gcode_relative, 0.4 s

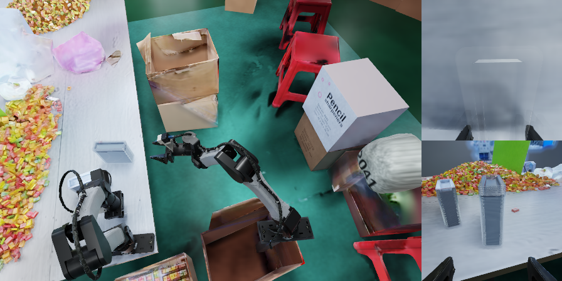R 368 207 99, 9 100 -2, 100 -9 -2, 70. L 137 353 21, -2 -1 -100, 99 14 -2, 48. Camera -146 -20 990, 52 -3 -86, -9 -100 -2

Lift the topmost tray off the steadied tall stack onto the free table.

T1 G91 G1 X0.0 Y0.0 Z0.0 A0.0 B0.0 C0.0 S70.4
T2 G91 G1 X0.0 Y0.2 Z-0.6 A-0.1 B0.1 C0.2 S63.6
